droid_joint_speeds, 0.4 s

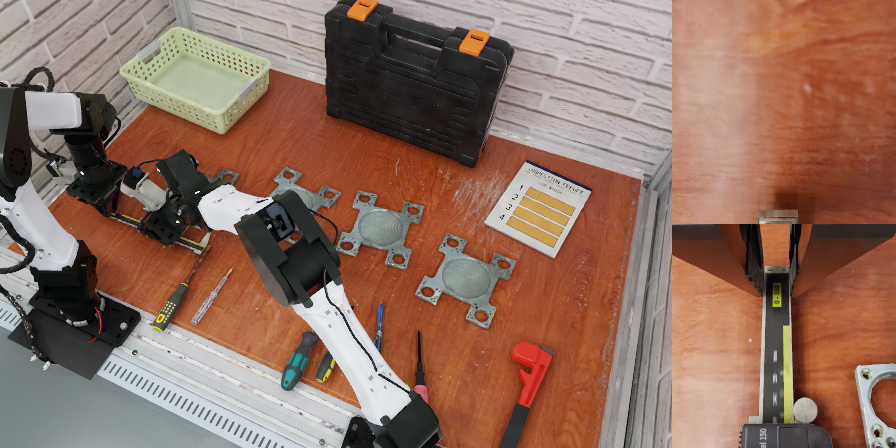R joints 62 146 113 -12 -23 -14, 198 304 19, -10 76 -65, 99 3 -11, 37. L joints 24 87 47 -54 -3 -68, 192 401 23, -10 2 -99, 99 3 -10, 16. Camera -236 -295 882, 55 25 -80, 42 -91 0

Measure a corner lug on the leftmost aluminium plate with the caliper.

[-0.01, 0.01, 0.03, -0.04, -0.01, -0.01, 0.77, -0.01, 0.02, 0.02, -0.01, 0.00, -0.01, 1.00]
